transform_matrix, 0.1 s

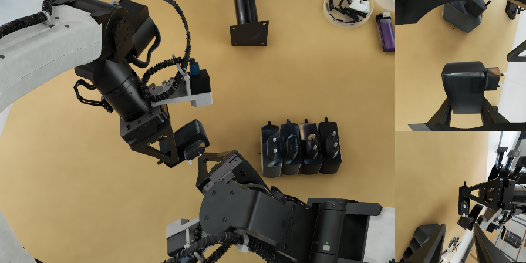R 176 39 122, 63 49 -61, 40 47 79, 47. L 230 114 74, -42 -43 -80, -80 -23 55, 44. Camera -4 0 701, 38 10 -92, 3 -99 -10
right matrix: -0.669 0.397 0.628 0.176 0.736 0.469 0.487 0.039 -0.102 0.789 -0.606 0.122; gripper: 0.047
left matrix: 0.424 -0.804 -0.416 0.230 -0.870 -0.235 -0.434 0.114 0.251 0.546 -0.799 0.074; gripper: 0.044

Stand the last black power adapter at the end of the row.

right matrix: -0.667 0.391 0.634 0.179 0.741 0.442 0.507 0.042 -0.082 0.808 -0.584 0.129; gripper: 0.048
left matrix: 0.431 -0.791 -0.435 0.227 -0.865 -0.223 -0.450 0.110 0.258 0.570 -0.780 0.078; gripper: 0.040
